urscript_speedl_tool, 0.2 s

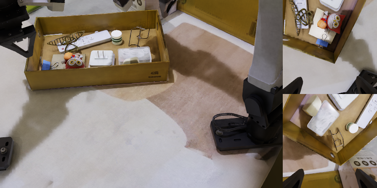R 19 417 630, -5 99 12, -72 -12 69, 91. L -253 410 500, 5 99 10, 43 7 -90, 92. Camera 566, 0 77 64, 100 1 0

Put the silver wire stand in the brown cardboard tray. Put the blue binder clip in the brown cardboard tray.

speedl(in_tool([-0.001, -0.003, -0.004, 0.00, 0.00, 0.00]), a=5) # right
rq_move(1) # right
speedl(in_tool([0.002, -0.001, -0.003, 0.03, 0.04, 0.00]), a=5) # left
rq_move(0) # left
